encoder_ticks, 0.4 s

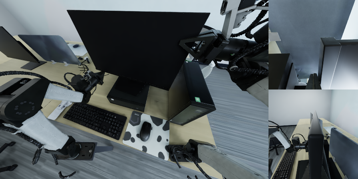R joints -9 69 66 17 -77 14, 305 -195 434, 38 93 5, 93 -38 -2, 9. L joints -3 108 40 72 24 -93, 473 217 175, 89 -45 7, -5 4 100, 0. Camera 24 -37 543, 60 3 -80, 2 -100 -3
1941,2833,2794,2236,1173,2207,9,2014,3279,2505,2871,2318,994,0

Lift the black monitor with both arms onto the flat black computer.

1951,2832,2741,2248,1207,2204,0,2020,3327,2484,2995,2319,998,0
